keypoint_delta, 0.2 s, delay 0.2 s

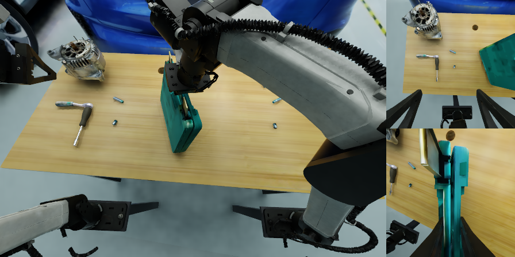R -36 354 286, -25 93 28, 95 18 27, 29. L -349 238 237, 3 88 47, 100 -1 -4, 94. Camera 548, -1 91 42, 100 1 0

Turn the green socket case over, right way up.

R530461511511502497448488497
